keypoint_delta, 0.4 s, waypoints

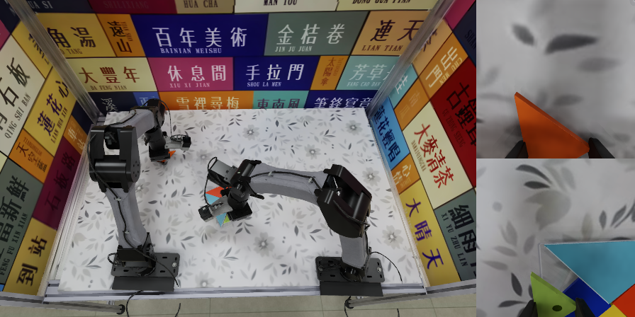R -15 856 295, -19 97 -12, -40 3 91, 32. L -273 893 532, 0 100 1, 20 1 -98, 49. Camera 906, 1 86 51, 100 -1 0

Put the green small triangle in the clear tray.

R494505503488499505493498495 L500500500499500506501500494
